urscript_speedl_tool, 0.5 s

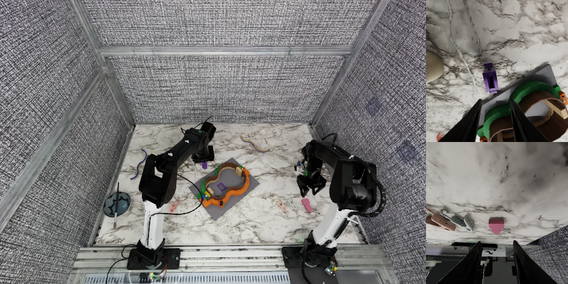R 434 818 374, 7 92 -39, 98 0 18, 49. L -42 791 540, 8 97 22, 99 -11 12, 45. Camera 880, 0 77 64, 100 0 0

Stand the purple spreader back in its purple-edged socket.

speedl(in_tool([0.000, 0.000, 0.000, 0.00, 0.00, 0.00]), a=5) # right
rq_move(115) # right
speedl(in_tool([0.015, 0.008, 0.006, 0.12, 0.08, -0.15]), a=5) # left
rq_move(127) # left
